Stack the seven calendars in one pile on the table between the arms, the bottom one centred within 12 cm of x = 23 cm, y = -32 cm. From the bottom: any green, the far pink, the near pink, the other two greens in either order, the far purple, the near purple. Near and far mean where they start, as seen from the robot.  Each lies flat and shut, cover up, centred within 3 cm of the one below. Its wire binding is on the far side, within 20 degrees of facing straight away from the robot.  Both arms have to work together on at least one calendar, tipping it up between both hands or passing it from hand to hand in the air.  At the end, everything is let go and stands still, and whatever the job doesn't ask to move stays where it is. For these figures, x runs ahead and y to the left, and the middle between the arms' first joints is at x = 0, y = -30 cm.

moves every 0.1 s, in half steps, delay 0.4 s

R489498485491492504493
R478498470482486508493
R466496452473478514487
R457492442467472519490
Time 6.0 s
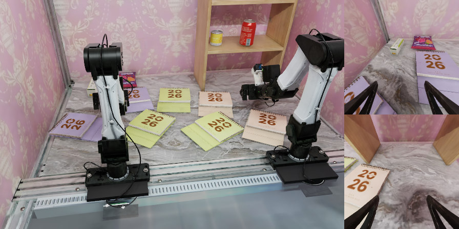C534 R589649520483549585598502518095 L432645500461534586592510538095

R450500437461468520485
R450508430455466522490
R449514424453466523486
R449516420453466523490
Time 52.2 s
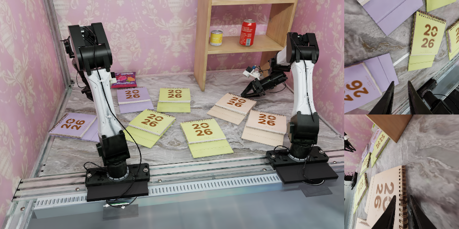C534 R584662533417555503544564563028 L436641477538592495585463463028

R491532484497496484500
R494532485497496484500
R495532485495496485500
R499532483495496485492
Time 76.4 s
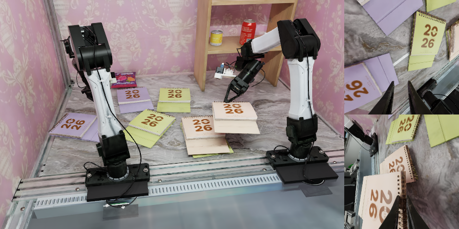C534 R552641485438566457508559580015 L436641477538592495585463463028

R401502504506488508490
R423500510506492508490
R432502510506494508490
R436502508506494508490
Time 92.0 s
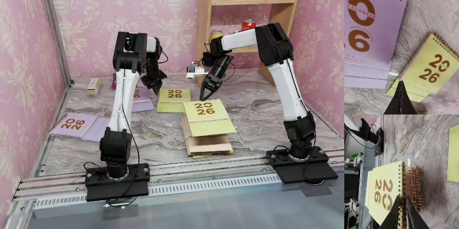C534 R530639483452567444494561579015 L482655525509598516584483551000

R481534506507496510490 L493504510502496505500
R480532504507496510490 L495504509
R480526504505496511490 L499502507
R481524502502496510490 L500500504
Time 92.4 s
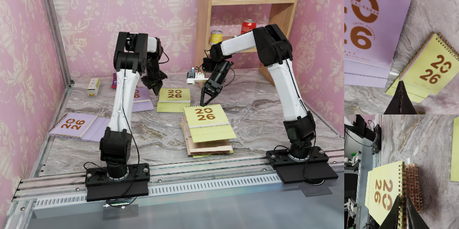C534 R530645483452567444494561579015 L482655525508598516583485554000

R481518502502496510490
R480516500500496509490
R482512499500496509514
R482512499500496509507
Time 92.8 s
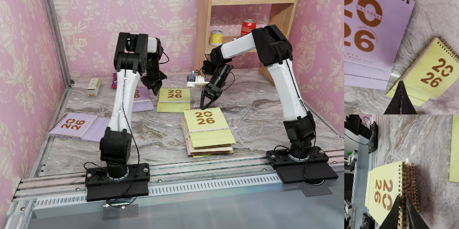C534 R530649483451569446493559581015 L481656526505599516582487555000

R482512499500496509505
R482512499500496509500
R483512501501498506500
R487508501501498506500
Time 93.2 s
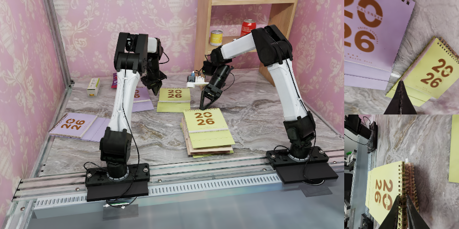C534 R530649484451569446493558581020 L481656526505599516582487555000

R490502502
R494498501502498504508
R496496500503498501508
R501482502502498499505
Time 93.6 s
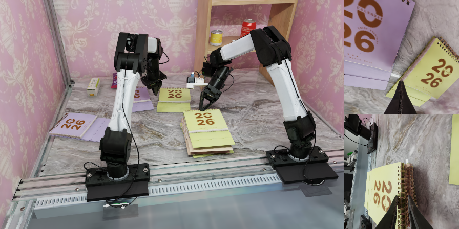C534 R529651484450567446492559580022 L481656526505599516582487555000

R505472507
R507466510
R510466507
R512468501
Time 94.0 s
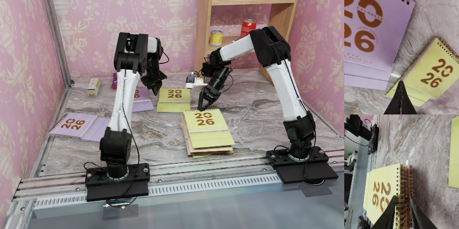C534 R528651484449566446490558581029 L481656526505599516582487555000

R512468501
R511466504
R511464506
R513464505
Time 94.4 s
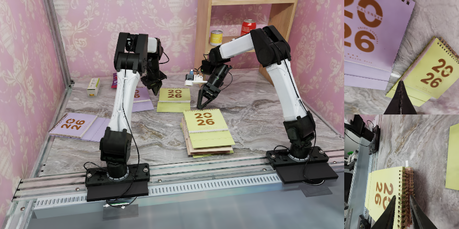C534 R528648484449566446488557581029 L481656526505599516582487555000

R511466506
R512470508
R512474508
R512478508
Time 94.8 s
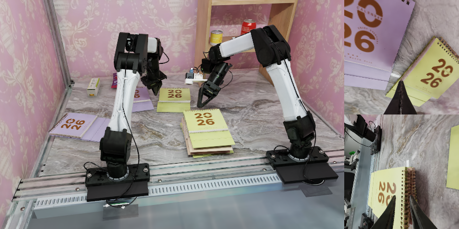C534 R528646484449566445488558580029 L481656526505599516582487555000

R510478509
R510478509
R510480507
R506484504
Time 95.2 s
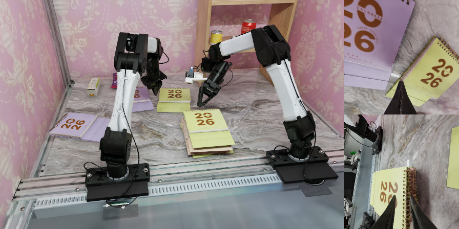C534 R528645484450566444488559580029 L481656526505599516582487555000

R504486500
R503490501
R501496502
hold
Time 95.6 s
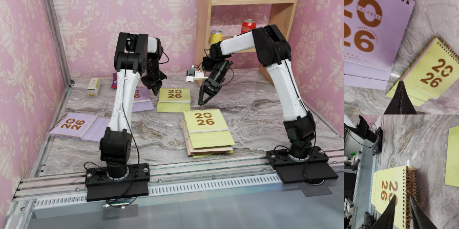C534 R529644485449566444489559580029 L481656526505599516582487555000

hold
hold
hold
L498512501
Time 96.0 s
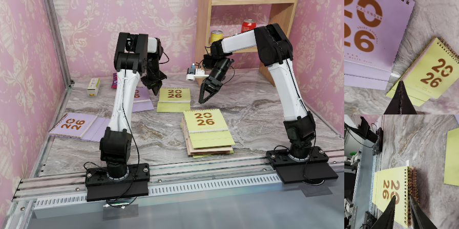C534 R529642485449567445489558581029 L481656526505599516582487555000

L500522500
L500530500
L499534498
L500532500
L499532498
L499534498
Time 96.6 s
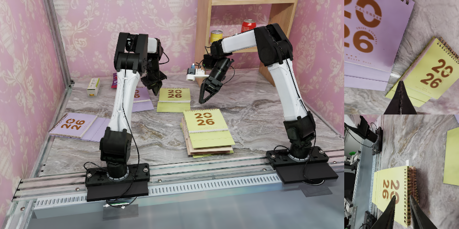C534 R529642485450567445489558581029 L481657526505598517582486555000

L498536496
L499536498
L500532496
L500528496
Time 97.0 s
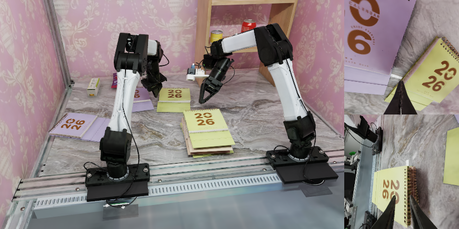C534 R529642485450567445489558581029 L481659526505598518582486555000

L499524494
L498522495
L497522493
L499522492
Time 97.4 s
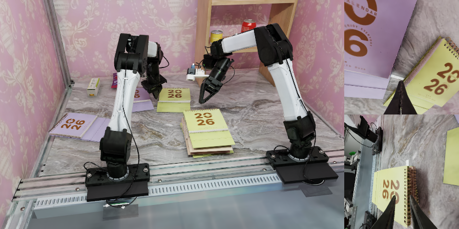C534 R529642485450567445489558581029 L481661526505598518582485555000

L499520492
L500512496
hold
hold
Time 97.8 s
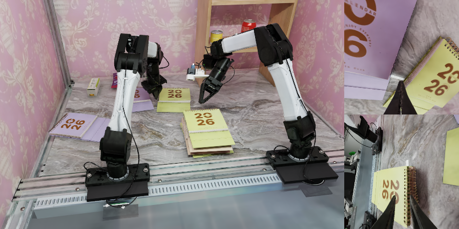C534 R529642485450567446489558581029 L481662526505598518582486555000

hold
hold
R530502504499510494500 L519496494
R559502509500518489500 L537496486
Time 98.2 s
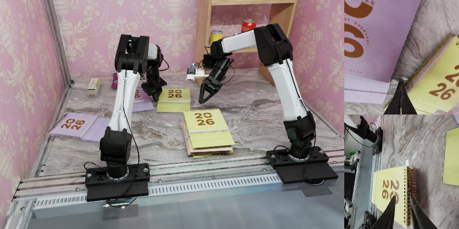C534 R529642485450567446489558581029 L481664526505599516582487555000

R563500509500518489500 L536496487
R574490513503520488500 L544494485
R576484515507522486500 L546488486
R590488511505524482500 L551488482
R571490508504518485500 L545488483
R571494508504518485500 L544490481
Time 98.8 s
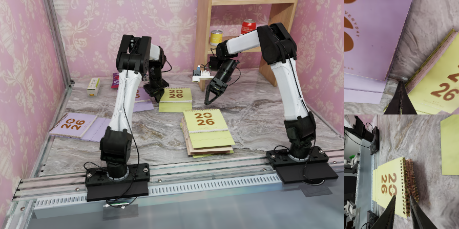C534 R536644487449568448498560580029 L484665524504599516582488555000

R576498504503520481500 L541490480
R591498504502524479500 L545490478
R572492505504518483500 L539490479
R575492506504518483500 L531490482
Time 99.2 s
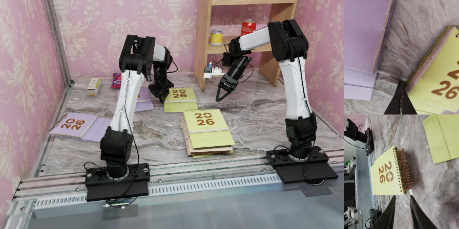C534 R548642490447572456512558581029 L489665523502599517582488555000

R577496501503518481500 L521490484
R591496499500524480500 L514490487
R575494497499518483500 L514490487
R575494497501518482500 L502480490
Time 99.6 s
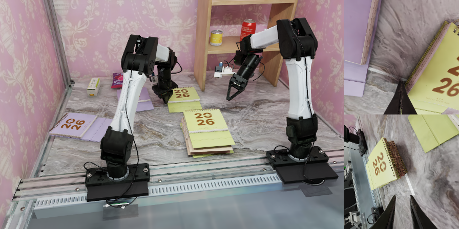C534 R559642493448577462525556579029 L493665522502598518582488556000

R578496494498518481500 L493470494
R591496493497522479500 L482460499
R573494492499520483500 L479460503
R573494492498518481500 L485444505
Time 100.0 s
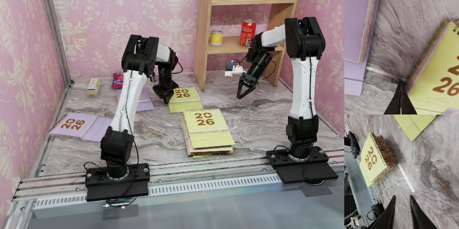C534 R570643496450581469538552576029 L493665522502598518582488556000

R577494490498520481500 L485428511507502501500
R585494493497522479500 L487416515509502500500
R595494498497526479500 L486412517511502500500
R594494496497524479500 L486414517511502500500
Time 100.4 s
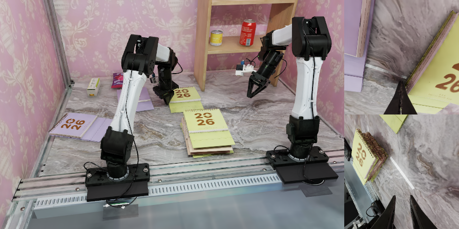C534 R582643498453585476551548571029 L494665520505599514582488556000

R581492495498520481500 L507426530517496499500
R571490497498518481500 L529438542524492496500
R544488496501510487500 L551452556531488491500
R523488492500504491500 L565464568536486488500
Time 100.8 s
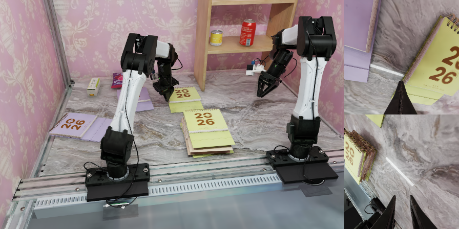C534 R593643500457588480561545565029 L494660520505599513582488556000

R510488489 L570470574539484489500
R507488490 L569476583541482489500
R506488489 L565486587541478489500
R506488489 L558496586539478489500
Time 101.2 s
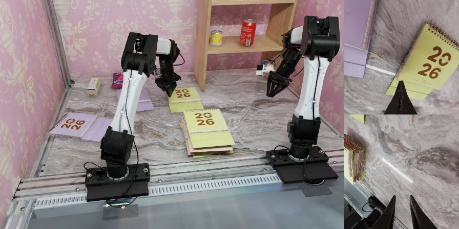C534 R604643501462591484571540558029 L499655522508598519580482557000

R505488491 L559502585537476490500
R503492492 L563498588539476489500
R502498495 L560490587539478489500
L553486581539478489500
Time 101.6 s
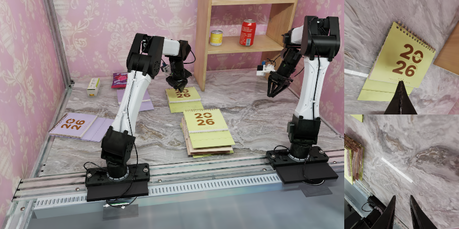C534 R604643500463592484571539558029 L512653530514593534575468557000

L542484576535480491500
L531484570532480493500
L524484564528482494500
L510484552523486497500
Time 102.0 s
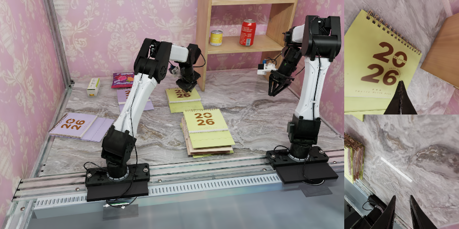C534 R605642500464592484572538558029 L523657537516587546569457558000

L508484547521488497500
L506484543519488498500
L508484542519488498500
L511488541519490498500
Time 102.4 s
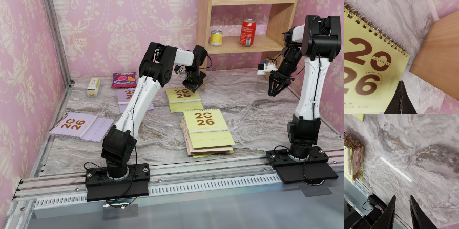C534 R605642500464592484572538558029 L530657543517582555564448557000

L511488539517490499500
L509490540517490499500
L504488538517490499500
L498486531515492500500
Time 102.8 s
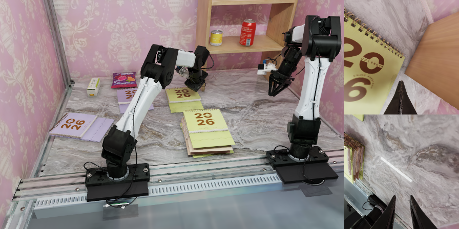C534 R605642500464592484572538558029 L532657545517579559562445556000

L493486529513492501500
L492488527512492501500
L492488527512492501500
L492488526512494501500
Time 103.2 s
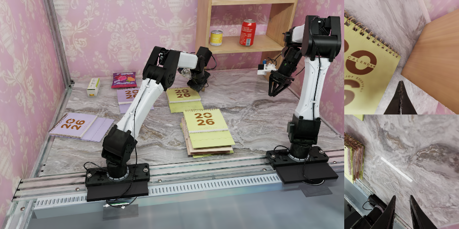C534 R605642499464592484572538558029 L535657547517577561560443556000

L493490523510494502500
L494492516507496501500
L496496511
L497500503
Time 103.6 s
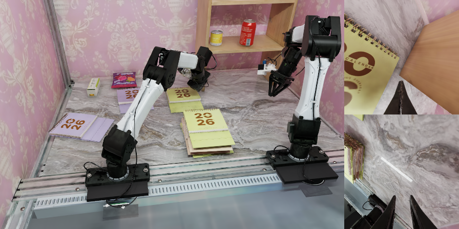C534 R605642499464592484572538558029 L535657548516576563560442555000

hold
hold
hold
hold
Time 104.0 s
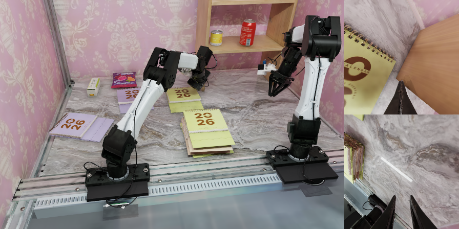C534 R605642499464592484572538558029 L534656550515573566559440554000

L504508509
L508514518
L507526516
L503532503
L505530496
L505520498
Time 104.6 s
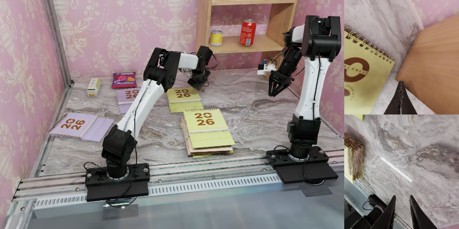C534 R605642499464592484572538558029 L535656551514573567558439554000

L505522496
L504524494
L504528494
L504530494
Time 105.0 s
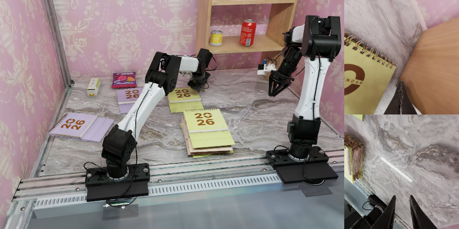C534 R605642499464592484572538558029 L535659553513573567558440554000

L504530494
L502526495
L502522495
L504516494
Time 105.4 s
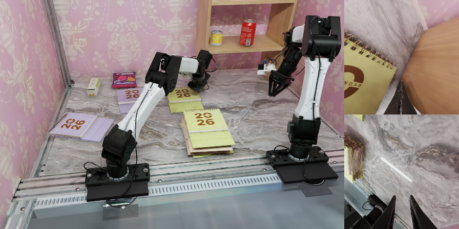C534 R605642499464592484572538558029 L535661554513573567558439554000

L506514493
L506514493
L504514494
L504514494
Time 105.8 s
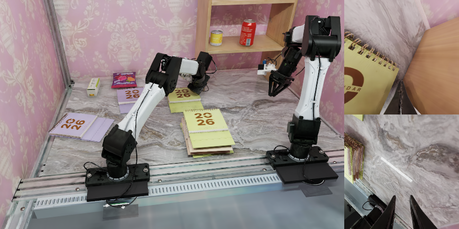C534 R605642499464592484572538558029 L535663554513573567558439554000

L504510494
L502506495
hold
hold
L479498498499494507500
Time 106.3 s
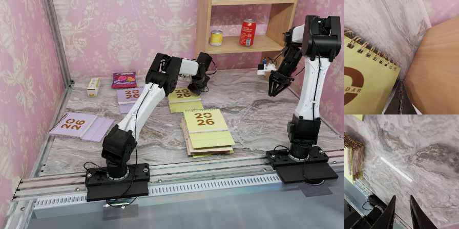C534 R605642499464592484572538558029 L535664553514573567558440554000

L457496497498488514500
L437496495498486516500
L418496492497486519500
L398494492497486519500
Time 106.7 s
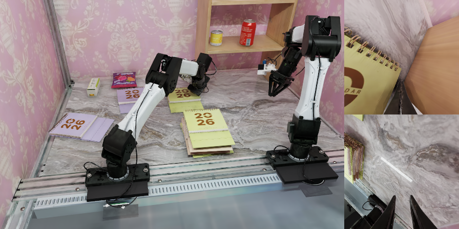C534 R605642499464592484572538558029 L535664553514573567558439554000

L385492498495486518500
L384492501496486515500
L391494500495488513500
L420494496494490511500
